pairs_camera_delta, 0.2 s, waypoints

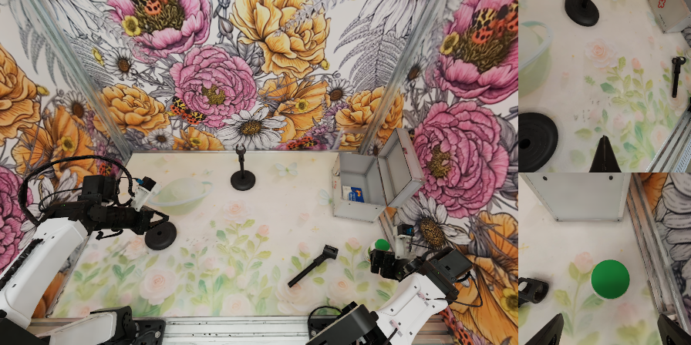R 387 256 676, 10 3 100, 98 15 -10, 90. L -287 139 677, 61 17 77, 76 14 -64, 0. Camera 797, 0 -65 -76

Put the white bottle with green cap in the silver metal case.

R: position x=+5 y=+0 z=+34 rotation rx=-0.1 ry=-0.1 rz=-0.1 grip=-1 | L: position x=+0 y=+0 z=+0 rotation rx=+0.1 ry=+0.0 rz=+0.1
